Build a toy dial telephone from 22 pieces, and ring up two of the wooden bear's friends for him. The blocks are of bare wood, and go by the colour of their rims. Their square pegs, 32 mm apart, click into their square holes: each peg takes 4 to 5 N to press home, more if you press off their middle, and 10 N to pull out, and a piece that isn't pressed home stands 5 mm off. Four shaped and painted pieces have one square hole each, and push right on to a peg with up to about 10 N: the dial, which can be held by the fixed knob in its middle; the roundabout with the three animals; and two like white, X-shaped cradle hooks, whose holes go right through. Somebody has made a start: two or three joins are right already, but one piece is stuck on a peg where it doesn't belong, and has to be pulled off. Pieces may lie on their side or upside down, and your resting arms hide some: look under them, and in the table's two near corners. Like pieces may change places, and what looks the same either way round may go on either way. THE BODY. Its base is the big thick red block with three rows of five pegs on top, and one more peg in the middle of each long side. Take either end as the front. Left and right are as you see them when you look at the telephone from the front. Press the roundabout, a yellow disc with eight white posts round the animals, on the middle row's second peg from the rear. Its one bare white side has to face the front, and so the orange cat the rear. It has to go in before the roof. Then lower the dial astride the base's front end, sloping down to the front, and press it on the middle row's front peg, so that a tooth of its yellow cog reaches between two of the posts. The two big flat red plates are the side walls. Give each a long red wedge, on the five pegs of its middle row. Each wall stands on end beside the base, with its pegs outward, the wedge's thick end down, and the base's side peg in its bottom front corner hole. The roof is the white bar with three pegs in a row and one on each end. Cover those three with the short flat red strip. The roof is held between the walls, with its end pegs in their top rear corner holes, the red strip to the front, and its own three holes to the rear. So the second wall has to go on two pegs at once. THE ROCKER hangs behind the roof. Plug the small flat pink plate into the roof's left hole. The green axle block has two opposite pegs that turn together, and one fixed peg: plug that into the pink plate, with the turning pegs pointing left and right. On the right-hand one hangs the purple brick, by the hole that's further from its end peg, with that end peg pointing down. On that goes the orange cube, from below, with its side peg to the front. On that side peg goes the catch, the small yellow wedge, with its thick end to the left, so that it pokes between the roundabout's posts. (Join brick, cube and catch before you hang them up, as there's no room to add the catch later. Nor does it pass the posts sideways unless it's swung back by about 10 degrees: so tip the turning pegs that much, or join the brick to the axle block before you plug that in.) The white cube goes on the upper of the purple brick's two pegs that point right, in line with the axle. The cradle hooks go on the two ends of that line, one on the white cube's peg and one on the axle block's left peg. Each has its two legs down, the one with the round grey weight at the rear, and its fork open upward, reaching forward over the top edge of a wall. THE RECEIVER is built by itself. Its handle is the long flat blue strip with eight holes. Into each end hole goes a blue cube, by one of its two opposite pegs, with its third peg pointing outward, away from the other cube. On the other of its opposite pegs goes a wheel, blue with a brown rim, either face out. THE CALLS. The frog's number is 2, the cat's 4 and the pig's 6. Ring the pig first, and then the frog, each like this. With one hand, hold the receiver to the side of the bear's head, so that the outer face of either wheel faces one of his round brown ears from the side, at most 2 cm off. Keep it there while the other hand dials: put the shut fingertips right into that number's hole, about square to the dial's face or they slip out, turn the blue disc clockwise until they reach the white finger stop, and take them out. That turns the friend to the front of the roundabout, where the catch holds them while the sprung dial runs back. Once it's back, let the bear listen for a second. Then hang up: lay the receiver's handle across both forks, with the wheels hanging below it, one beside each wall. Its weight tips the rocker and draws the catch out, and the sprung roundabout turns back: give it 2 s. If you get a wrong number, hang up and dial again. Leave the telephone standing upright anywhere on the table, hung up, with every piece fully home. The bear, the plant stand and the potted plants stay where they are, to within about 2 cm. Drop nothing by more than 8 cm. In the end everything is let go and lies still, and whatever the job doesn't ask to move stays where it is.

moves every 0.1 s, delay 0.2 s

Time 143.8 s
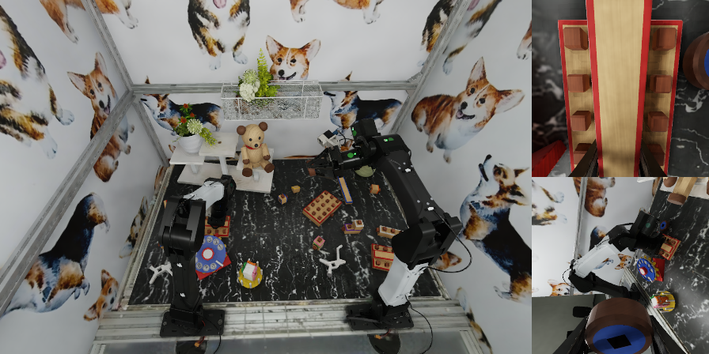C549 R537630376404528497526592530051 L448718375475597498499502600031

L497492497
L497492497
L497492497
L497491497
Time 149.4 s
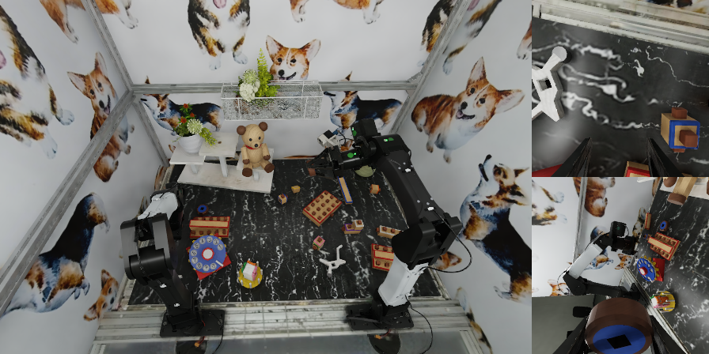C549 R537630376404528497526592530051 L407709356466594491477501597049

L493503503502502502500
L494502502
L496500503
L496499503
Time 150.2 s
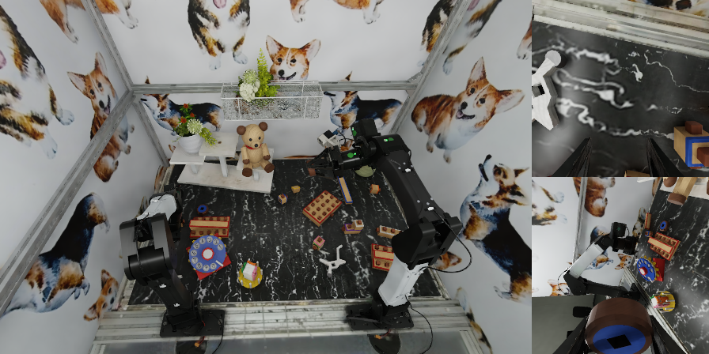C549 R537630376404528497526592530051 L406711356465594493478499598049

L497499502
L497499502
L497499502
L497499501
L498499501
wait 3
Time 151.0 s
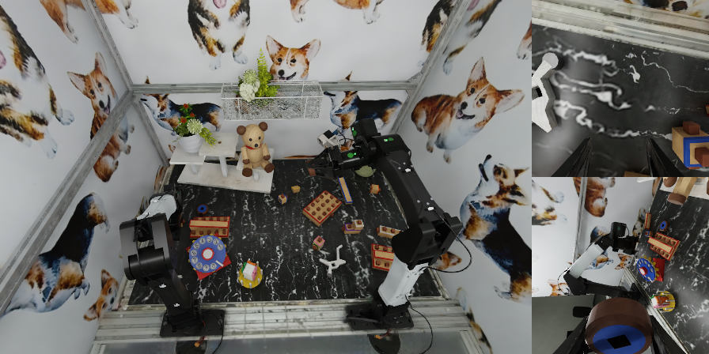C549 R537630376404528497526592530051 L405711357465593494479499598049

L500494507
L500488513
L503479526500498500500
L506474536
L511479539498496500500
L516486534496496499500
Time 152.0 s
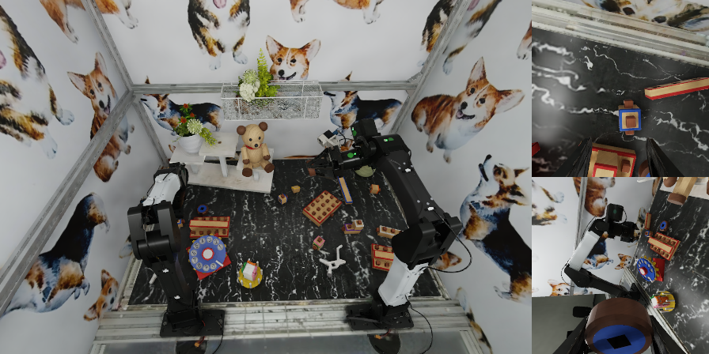C549 R537630376404528497526592530051 L407700375463593496477495597049

L511510513497497499500
L508510509498497500500
L505511506
L503512505
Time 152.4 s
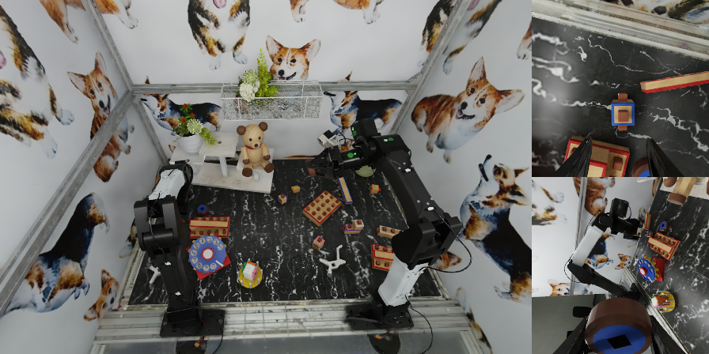C549 R537630376404528497526592530051 L409703378464593493475497597049

L503513506
L503511506
L502512505
L501512504
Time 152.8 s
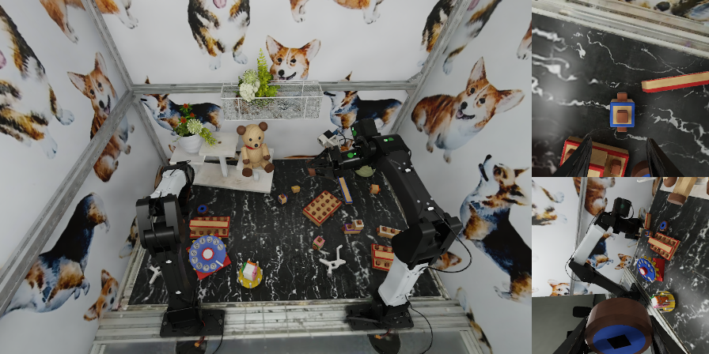C549 R537630376404528497526592530051 L409705379464593492474498597049

L501513502
L502513501
L503512499
L503510500
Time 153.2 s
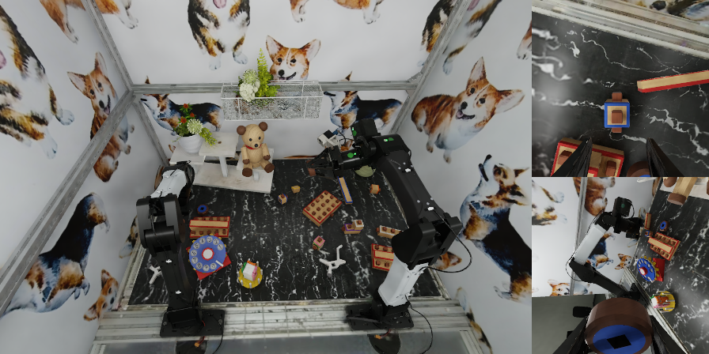C549 R537630376404528497526592530051 L409705380464593494474496596049

L503510499
L504510499
L504510499
L504510499497500499500
L503510499497500499500
L503510499497500499500
L504510499497500499500
L504510499
L504510499
L504510499
L504510499497500499500
L503508499
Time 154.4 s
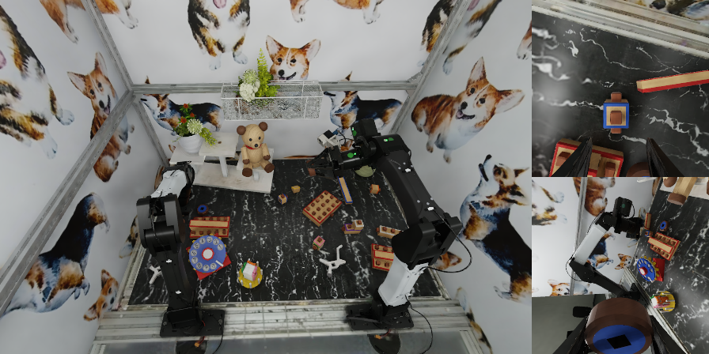C549 R537630376404528497526592530051 L409706380464593494474496596049

L502504499
hold
hold
hold
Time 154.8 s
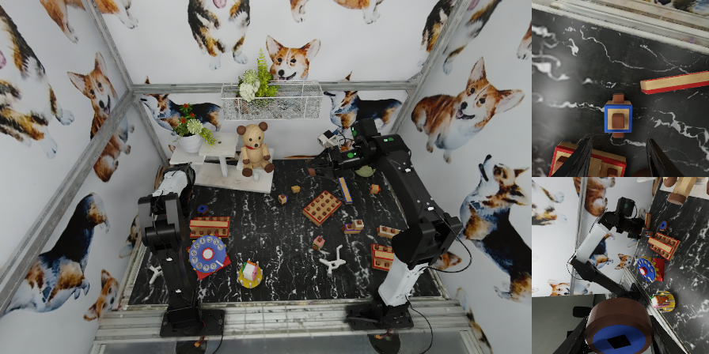C549 R537630376404528497526592530051 L409709380464593491474499596049

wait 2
L500506500
L498512501501500499500
L496517500
L496519500
L496516502
L495513503
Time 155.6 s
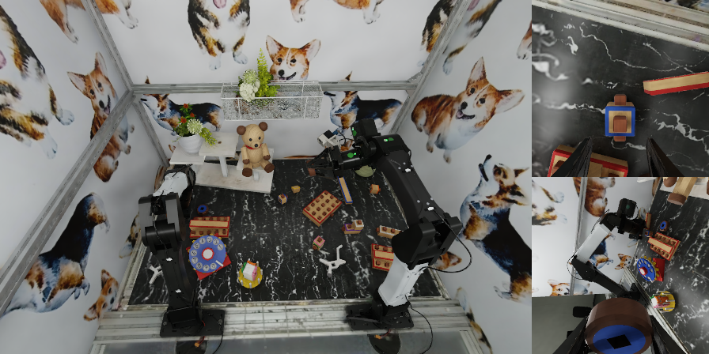C549 R537630376404528497526592530051 L409711380464593491474499596049

L494511503
L494511502
L494512501
L495512500
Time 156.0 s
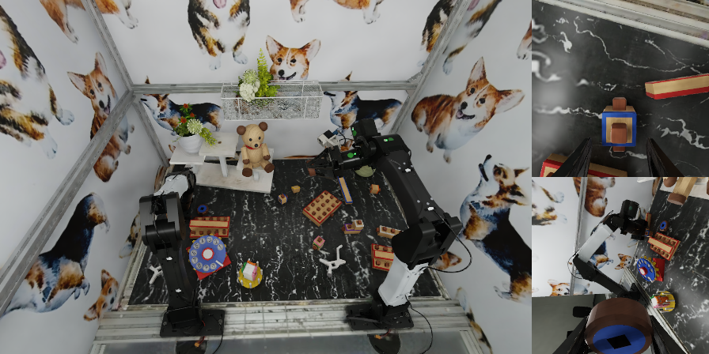C549 R537630376404528497526592530052 L408715380464593492473498596049

L496510500
L496508499
L497506500
L497504500
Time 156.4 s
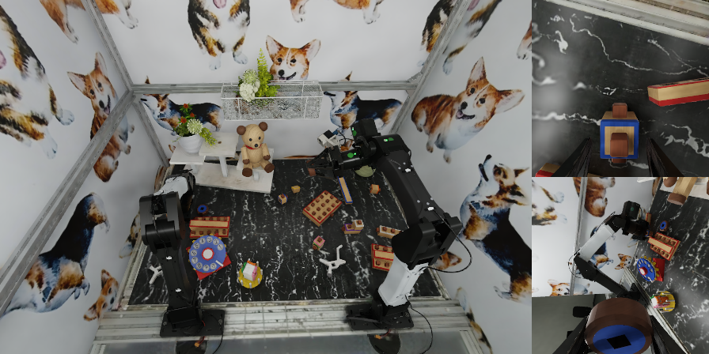C549 R537630376404528497526592530052 L408717379464593492473498596049

L497503500
L498503500
L498503500
L498502500
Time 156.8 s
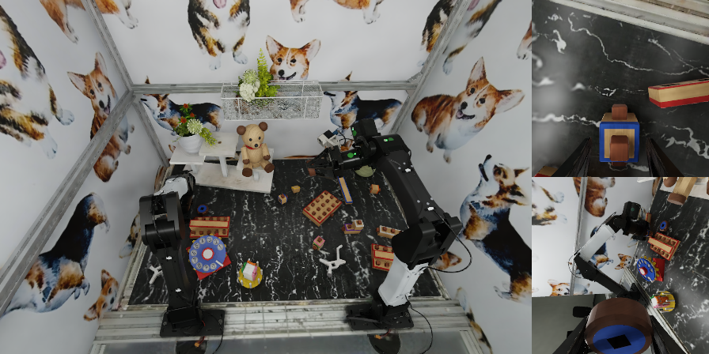C549 R537630376404528497526592530052 L408718379464593492473498596049

L498502500499501499460
L498502500499501499460
L497502500499501499470
L497502500500500499471
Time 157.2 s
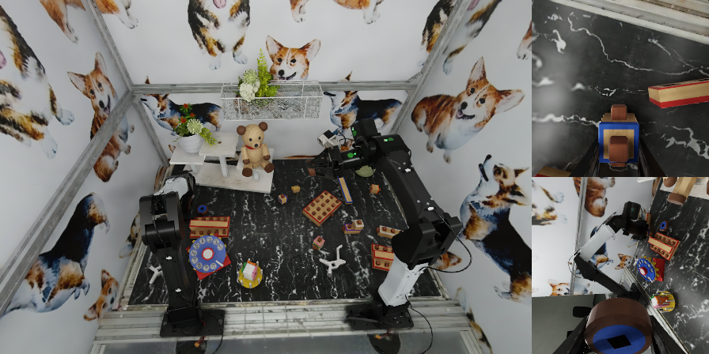C549 R537630376404528497526592530052 L408718379464593492473498596031

L498502500499501499471
L498502500
L498502500
L498502500
L498502500
L498502500
L498502500
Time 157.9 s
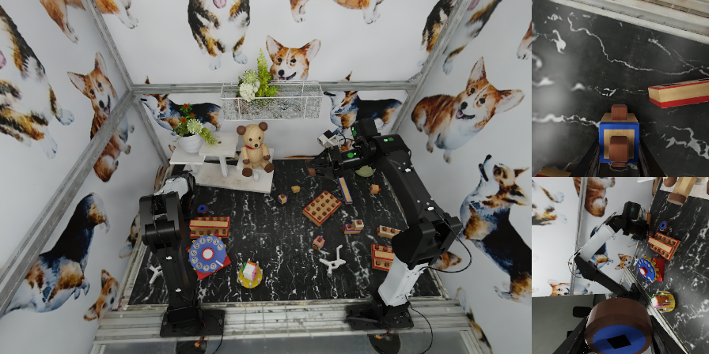C549 R537630376404528497526592530052 L408718379464593492474498596030

L498502500
L498502500
L499502500
hold
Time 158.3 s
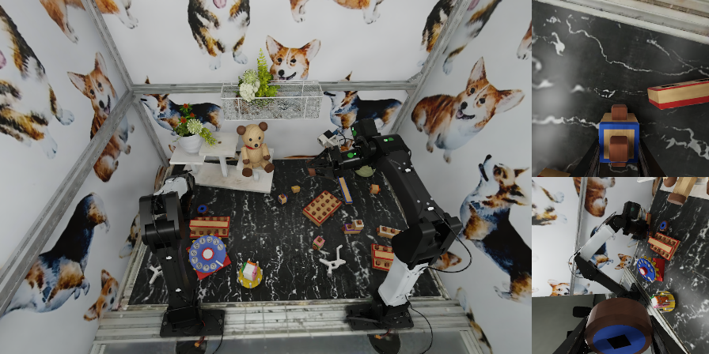C549 R537630376404528497526592530052 L407718379464593492475499597030

hold
L501502500
R499507499496499499490 L501495500
R498514498492498498490 L501488500
R496526496485497497490 L502475501501500499490
R494536494479496495490 L503463502501502499490
R493540490476496494490 L508454508502509497490
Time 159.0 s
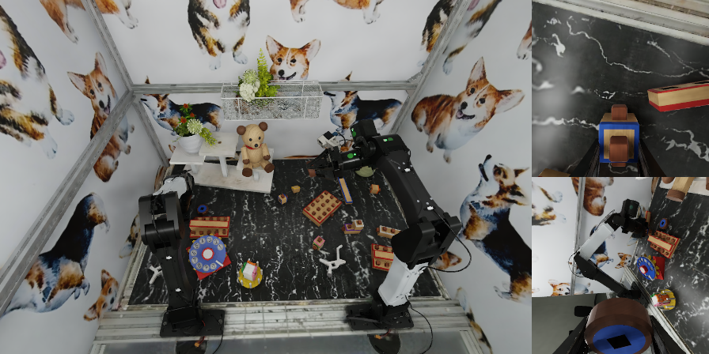C549 R537631375404529495526593527052 L407717379465593491474500597030

R493541486473495494490 L514449510502516495490
R494540483473495493490 L519445510502522493490
R495539482472495493490 L523442509503525493490
R495533479473496493490 L526440509505528493490
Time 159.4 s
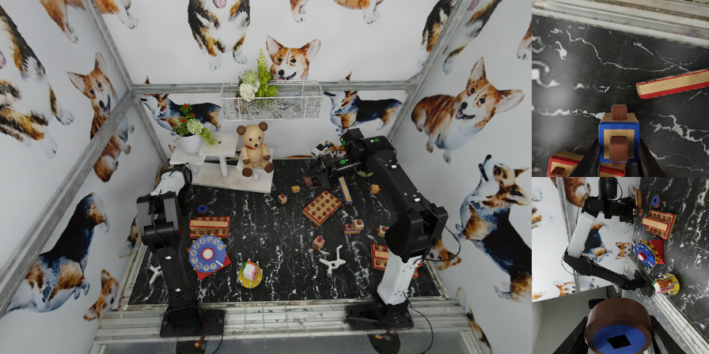C549 R535642374406531485530595507052 L408710382469595492482502598030

R495526477474497493490 L528440507505529493490
R493517476478498494490 L530440506505531493490
R492511477480499495490 L531441505506531494490
R493508481484500495490 L531441502507532494490
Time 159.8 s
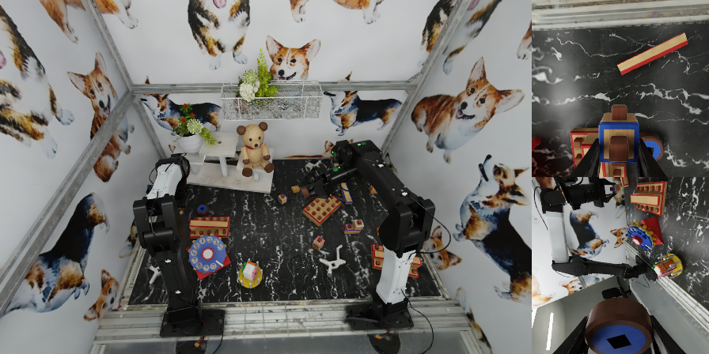C549 R533651369409532475536593488051 L413698385476597500505501600030

R494503484488500497490 L532440500507533494490
R497499489492501498490 L533440499508534495490
R499496492496501499490 L534441498509534496490
R500494493 L537444495510534496490
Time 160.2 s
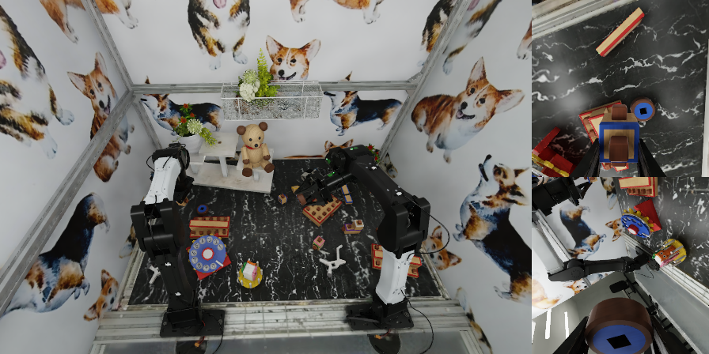C549 R530656365410532469540588475051 L420685387484598508534497594030

R501493493 L537446494511534497490
R501494493 L538448494512534497490
R501495493 L539450494513533498490
R501495493 L540452495513533498490
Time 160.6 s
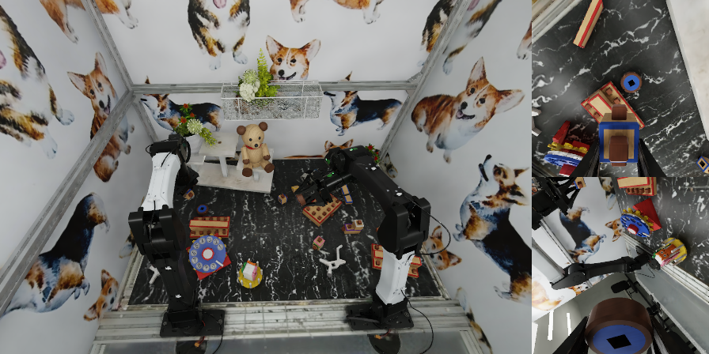C549 R530656364410532470540588474052 L429674386494599516561491579030

R501495493 L542454494514533498490
R501495493 L542456494515533498490
R501495493 L543458493515533498490
R500495494 L544460493516533498490
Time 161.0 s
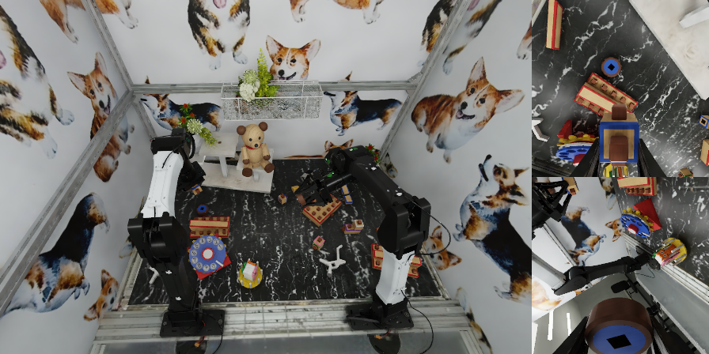C549 R530656364410532470540588474052 L439667385502598521579486560030

R500496495 L546461494517533498490
R500498496 L547464493517533498490
R500500497 L548466493518532498490
R500500498 L549470494519532498490
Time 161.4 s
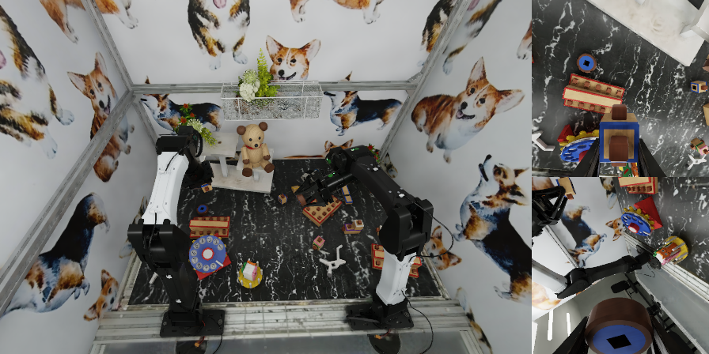C549 R530655363410532470540588474052 L450661383511596526593481532030

R500500498 L550473493519532497490
R500499498 L551476493519532497490
R500499498 L552476494519532496490
R500499498 L554478492520532496490
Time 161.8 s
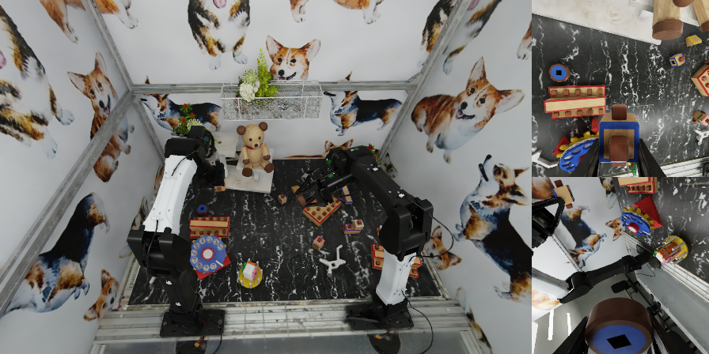C549 R530655363410532470540588474052 L463657380521593529598478501030

R500499498 L556479491520532495490
R500499498 L556481488520532494490
L557480487521532493490
L556480484521531493490
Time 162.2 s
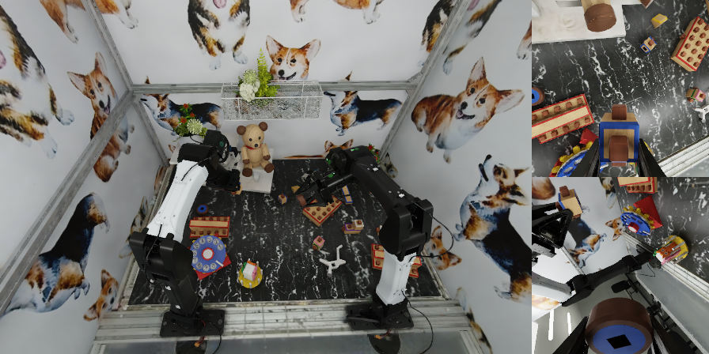C549 R530655363410532470540588474052 L479658376532590528591478466030

L556480482522531492490
L555479480522531491490
L553479478521531490490
L551478477521530489490
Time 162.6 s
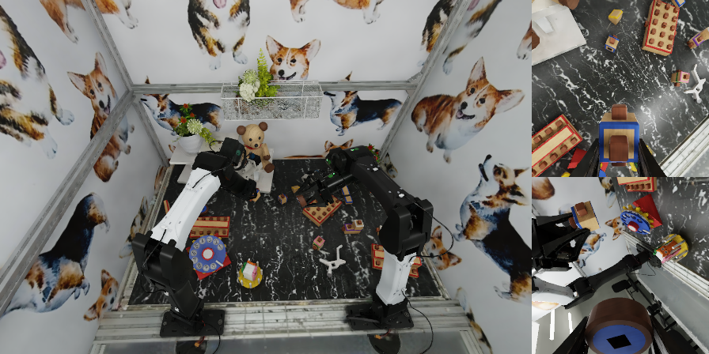C549 R530655363410532469540587473052 L493660370541588525579480442031

L550478475521529489490
L545477475520527489490
L541475476519524488490
L535474481517520488490
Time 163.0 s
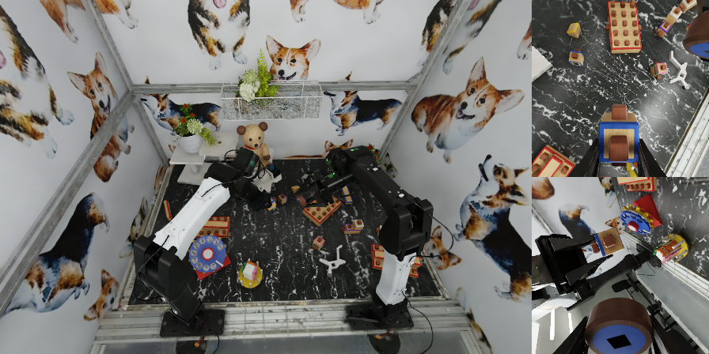C549 R530655363410532469540587473052 L506663362551584520558484420031

L531474483515517489490
L528472490513512490490
L525471494511509490490
L519473497509506491490
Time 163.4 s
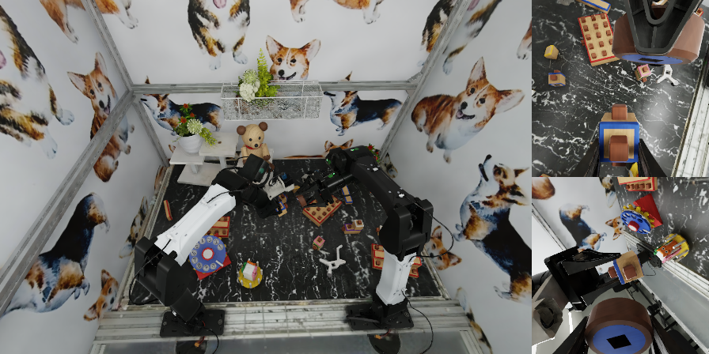C549 R530655363410531469540587473052 L515663356558580516539489409031

L516473498508504491490
L514474499508504492490
L514474499508504492490
L514474499508504492490
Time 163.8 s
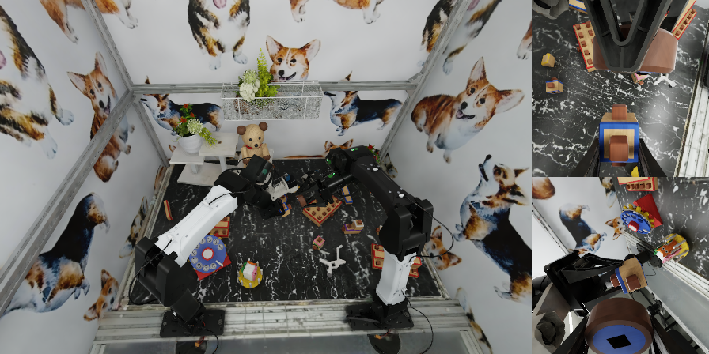C549 R530655363410531469540587473052 L517662355559579515536491407031

L513476498507503492490
L513476498507503492490
L513477498507503492490
L513477498507503492490
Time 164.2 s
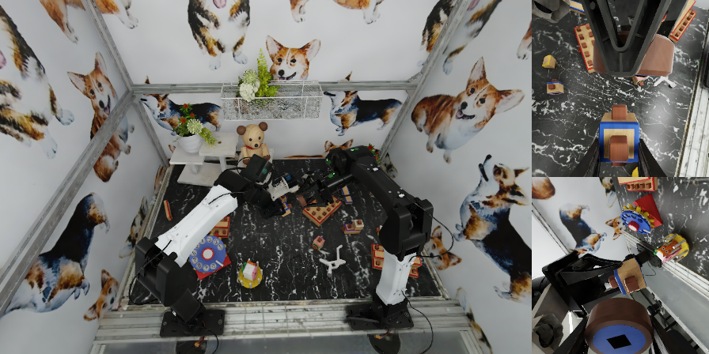C549 R530655363410531469540587473052 L517662355559579516536491407031

L513477498507503492490
L513477498507503492490
L512477498507503492490
L510478498506503493490
L508479498505502494490
L508480498505502494490
L508480498505502494490
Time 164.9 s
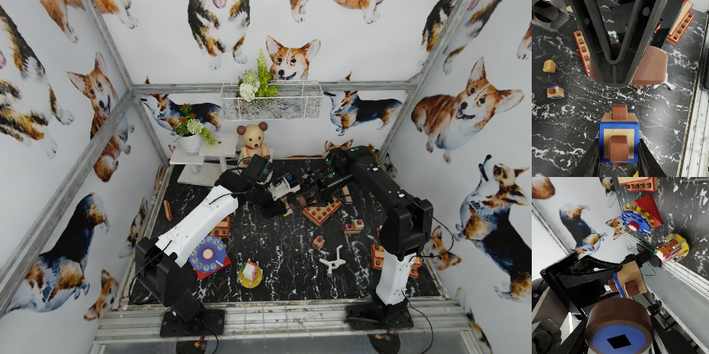C549 R530655363410531469540587473052 L519661355561578516535492407031

L507481498505502494490
L507481498505502494490
L507481498505502494490
L507481498505502494490
L507481498505502494490
L507482498505502495490
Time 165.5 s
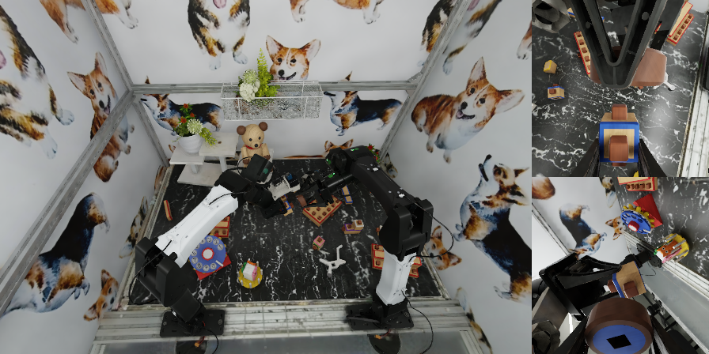C549 R530655363410531469540588473052 L519661355561578516535492407031

L505484498504501495490
L502487498503501497490
L500491499
L500494499
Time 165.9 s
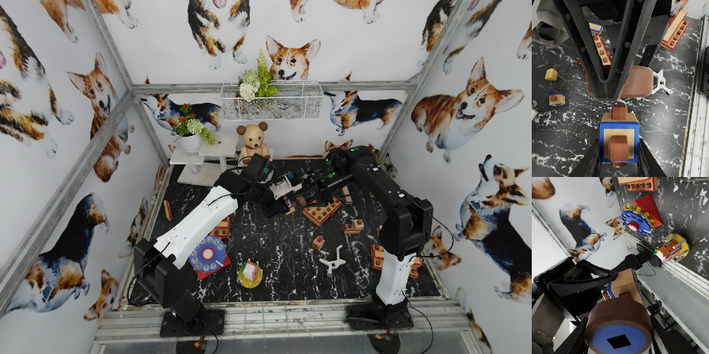C549 R530655363410531469540588473052 L520658355564575518533494406031

L500495499
L499496499
L499496499
R498502500 L499497499
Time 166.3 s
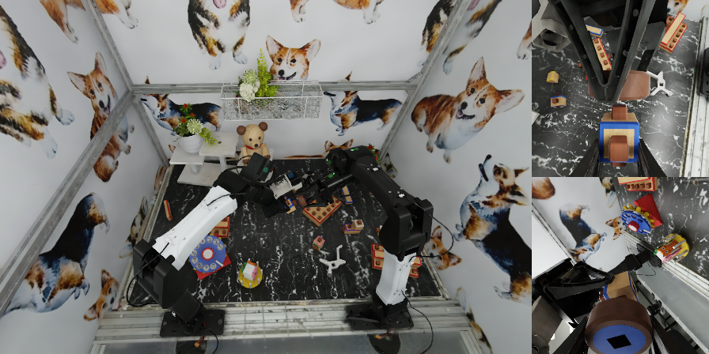C549 R530655363410531469540588473052 L521657355564574518533494406031

R496505498499500501490 L499497499
R495507497 L499497499
R496505498 L499497499
R498502501 L499497499
R499500502 L499497499
L499497499
